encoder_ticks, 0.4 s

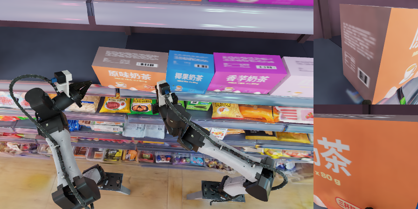R joints 61 88 82 5 35 0, 313 53 326, 90 43 -1, 43 -90 2, 0. L joints 33 64 64 -1 73 -3, 315 326 326, 77 -63 -1, -63 -77 7, 0. Camera -81 27 894, 49 3 -87, 8 -100 1
2738,3046,2979,2105,2450,2044,0,2429,2772,2777,2032,2878,2014,0

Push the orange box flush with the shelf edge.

2716,3063,2990,2104,2429,2045,0,2506,2668,2731,1979,2818,2037,0
